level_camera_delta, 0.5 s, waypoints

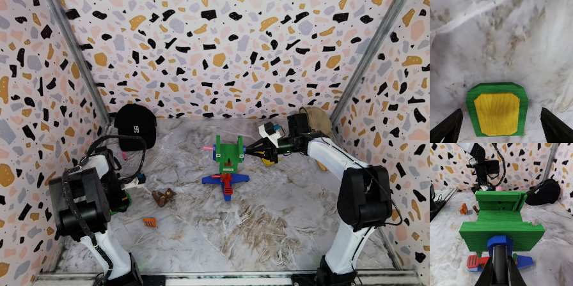R 145 651 529, -97 26 2, 2 0 100, 13. L -345 842 428, 1 100 -1, 49 -2 -87, 92. Camera 867, 2 76 65, 100 -3 0

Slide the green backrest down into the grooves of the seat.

R500500500500500500487 L501511505503500501501
